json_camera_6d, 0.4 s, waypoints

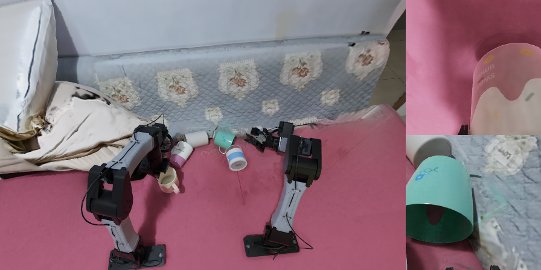R 218 11 1050, -78 -18 60, 37 -90 21, 29. L -187 170 887, -3 71 70, 98 15 -10, 6. Camera 952, -3 -57 -82
{"right": {"position": [0.218, 0.011, 1.050], "rotation": [-0.505, -0.389, -0.770, 0.370, -0.904, 0.214], "gripper": 0.029}, "left": {"position": [-0.187, 0.170, 0.887], "rotation": [0.173, -0.689, 0.703, 0.984, 0.146, -0.100], "gripper": 0.006}}

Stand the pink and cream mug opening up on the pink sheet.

{"right": {"position": [0.218, 0.012, 1.050], "rotation": [-0.506, -0.389, -0.770, 0.369, -0.904, 0.214], "gripper": 0.028}, "left": {"position": [-0.181, 0.183, 0.896], "rotation": [0.231, -0.700, 0.676, 0.972, 0.200, -0.124], "gripper": 0.000}}
